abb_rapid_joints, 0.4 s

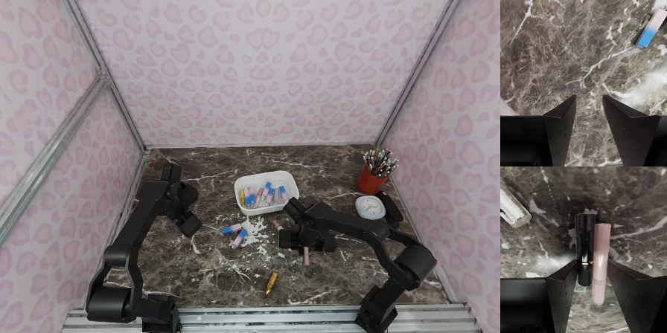R joints -13 98 55 -47 0 42, 222 -136 16, 0 1 -100, -10 -100 -1, 31. L joints 52 83 66 -59 0 41, 298 282 131, 25 -1 -97, -69 -71 -17, 32. Camera -112 56 884, 64 -1 -77, -2 -100 0
T_ROB_R: MoveAbsJ [-13.1,97.7,55.4,-47.4,-0.3,42.4], vmax, fine, tool0;
T_ROB_R: g_MoveTo 30.8;
T_ROB_L: MoveAbsJ [51.7,83.2,66.4,-59.0,-0.4,40.7], vmax, fine, tool0;
T_ROB_L: g_MoveTo 32.2;

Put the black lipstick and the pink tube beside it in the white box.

T_ROB_R: MoveAbsJ [-13.1,94.9,58.7,-53.4,-0.3,42.4], vmax, fine, tool0;
T_ROB_R: g_MoveTo 0.0;
T_ROB_L: g_MoveTo 31.7;
